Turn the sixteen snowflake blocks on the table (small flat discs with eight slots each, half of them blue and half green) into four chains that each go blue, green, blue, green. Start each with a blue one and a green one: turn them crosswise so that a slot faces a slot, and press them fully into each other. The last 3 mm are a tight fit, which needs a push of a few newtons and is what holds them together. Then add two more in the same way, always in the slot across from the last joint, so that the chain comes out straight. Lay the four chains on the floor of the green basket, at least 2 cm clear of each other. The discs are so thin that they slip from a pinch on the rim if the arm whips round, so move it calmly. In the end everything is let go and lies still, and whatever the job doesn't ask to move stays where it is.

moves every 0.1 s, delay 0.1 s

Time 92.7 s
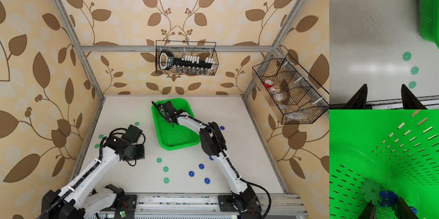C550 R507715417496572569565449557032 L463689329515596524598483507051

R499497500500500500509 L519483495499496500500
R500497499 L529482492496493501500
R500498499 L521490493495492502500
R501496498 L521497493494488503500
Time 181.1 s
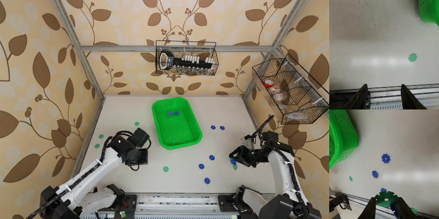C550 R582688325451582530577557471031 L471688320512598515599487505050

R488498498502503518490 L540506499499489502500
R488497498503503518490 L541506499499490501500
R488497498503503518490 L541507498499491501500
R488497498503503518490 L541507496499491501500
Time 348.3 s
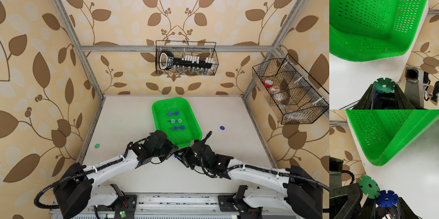C550 R511688329430558542547581465031 L512686336567566534556425535031

R498504490498496500490 L503495500501501497490
R498504490498496500490 L503495500501501497490
R498504491498496500490 L504495500502501497490
R499504491498496500490 L504495500502501497490
R499504490498496500490 L504495500501501497490
R498504490498496500490 L503495500501501497490
R498504490498496500490 L504495500502501497490
R498504490498496500490 L504495500502501497490
R499504491498496500490 L504495500502501497490
R499504491498496500490 L503495500501501497490
R498504490498496500490 L503495500501501497490
R499506489494494497490 L503495500501501497490
R500507487490493495490 L504495500502501497490
R500509488496492496490 L503495500502501497490
R499511488502492499490 L503495500501501497490
R497510489503496504490 L503496500
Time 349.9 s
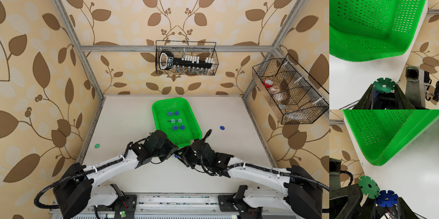C550 R511688329431561540549579464031 L512686336568566534556425535031

R495510489503500509490 L503496500
R497508489496501506490 L503495500501501497490
R498506489489502502490 L504494500502501497490
R501505489490496499490 L505493501502501497490
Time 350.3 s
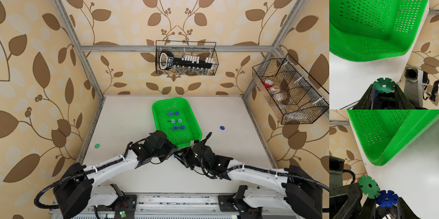C550 R510689329429556542545582466031 L511687336567566534556425536031

R502505489492491498490 L505493501502501497490
R500507489497493497490 L504493501502501497490
R498508489501498496490 L504494500502501497490
R498508488500498497490 L503495500
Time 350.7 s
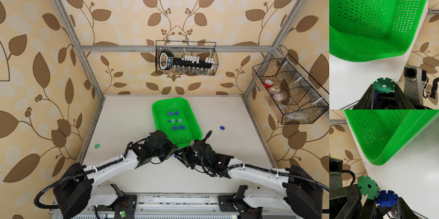C550 R511688329429558540546581463031 L512686336567566534556425535031

R500508490499497498490 L503494500501501497490
R500507490497496499490 L504494500502501497490
R500507490497495499490 L504494500502501497490
R499507489497495499490 L504494501501501497490
R499507489497495499490 L504494501502501497490
R499507488497495499490 L504494501502501497490
R499507488497495499490 L504494500501501497490
R499507489497495499490 L504494500501501497490
R499507489497495499490 L504494500502501497490
R499507488497495499490 L504494501502501497490
R499507488497495499490 L504494501502501497490
R499507489497495499490 L504494500501501497490
R499507489497495499490 L504494501501501497490
R499507488497495499490 L504494500502501497490
R500506486495493496490 L504494500502501497490
R500506483494492493490 L504494501502501497490
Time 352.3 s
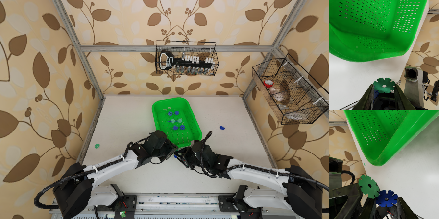C550 R510689329430558541546581464031 L512686336567566534556425535031

R500507484500491495490 L504494501502501497490
R499510485506491498490 L503494501
R498510487506495505490 L503495501
R496509488505500510490 L503495501
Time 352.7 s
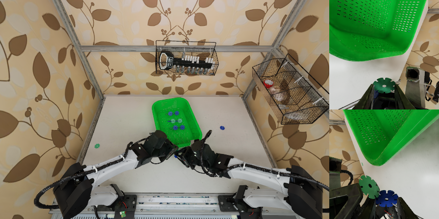C550 R511688329431558542548581467031 L512686336568565533556425535031

R496507486496501506490 L503495501
R497505485488501502490 L503494501
R499505486488494499490 L503494502502500497490
R501505486491488497490 L503494502502500497490
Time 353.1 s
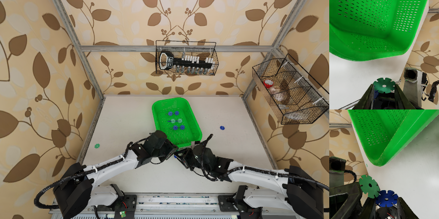C550 R511689329430555545544583466031 L512686336568566533556425535031

R499507486497491496490 L503494502502500497490
R497508485501497496490 L503495501
R497508485500497497490 L502495501
R499508487498495498490 L502495501
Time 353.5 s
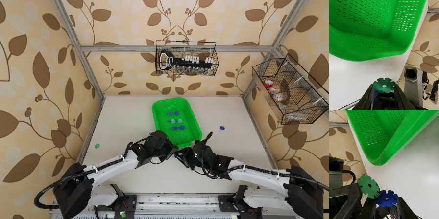C550 R511688329431558544546582465031 L512686336568565533556425535031

R498508487496493500490 L502495502
R498507487496493500490 L502494502
R497507485496493500490 L502495501
R498507486497493500490 L502495502
R498507486497493500490 L502495502
R498507486497493500490 L502494501
R498507486497493500490 L502495501
R498508486497493500490 L502494501
R498508485497493500490 L502495502
R498507486497493500490 L502495502
R498507486497493500490 L502495502
R498507485496493500490 L502495501
R497507485497493500490 L502494501
R499502493497493500490 L502495502
R501497500497493500490 L502495501
R500499497496493500490 L502495502
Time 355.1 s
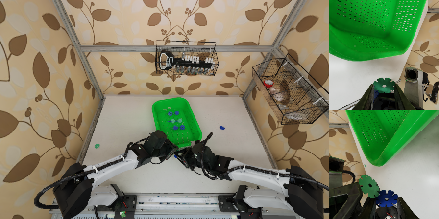C550 R511688329431558543546582466031 L512686336568565533555424535031

R499502492496494500490 L502496500
R498507487493494497490 L501498498
R498510484489493493490 L501498498
R498512485496492495490 L501498498
